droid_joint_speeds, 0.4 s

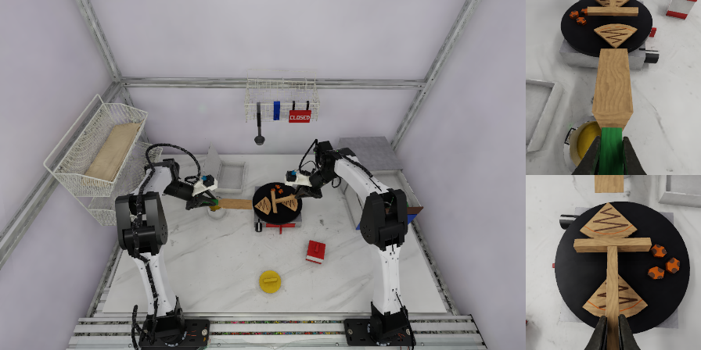R joints 15 129 115 -67 -35 -76, 432 -87 116, -3 58 -81, 100 7 2, 11. L joints 8 121 95 -68 51 95, 405 230 111, 6 -78 -63, -100 -8 0, 18. Camera -126 54 890, 65 -1 -76, 0 -100 1

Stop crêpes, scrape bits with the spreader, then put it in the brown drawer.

[0.00, 0.00, -0.02, 0.02, 0.00, 0.02, 1.00, 0.00, 0.00, -0.01, 0.01, 0.00, 0.00, 1.00]
